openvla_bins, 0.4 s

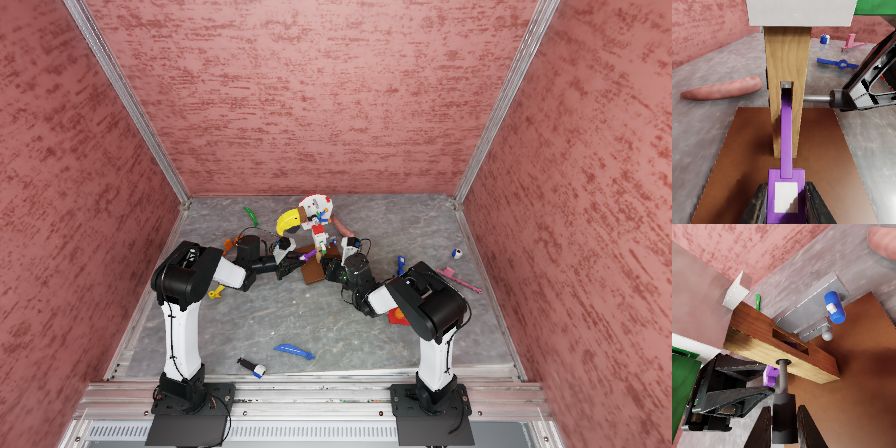R -35 122 938, -63 -32 71, 66 26 70, 14. L -119 121 983, 90 -8 44, 35 72 -59, 23. Camera 889, 0 -64 -77

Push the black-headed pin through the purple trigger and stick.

127 129 128 128 128 127 0 128 128 129 128 128 128 0
